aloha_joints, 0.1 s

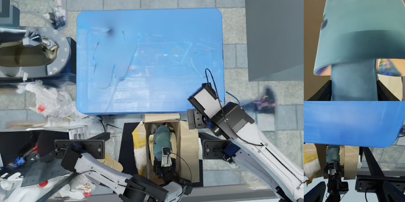R joints 42 72 55 -74 0 37, 137 -185 117, -1 -1 -100, 10 -100 1, 91. L joints -112 167 105 -49 -17 -116, -90 -42 -231, 40 21 -89, 5 -98 -20, 67. Camera 157 -5 858, 5 1 -100, 0 -100 -1
[-1.961, 2.919, 1.830, -0.848, -0.295, -2.024, 0.73, 0.734, 1.248, 0.959, -1.294, -0.002, 0.639, 0.99]

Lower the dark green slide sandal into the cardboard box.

[-1.963, 2.921, 1.835, -0.850, -0.304, -2.023, 0.29, 0.734, 1.248, 0.959, -1.294, -0.002, 0.639, 1.00]
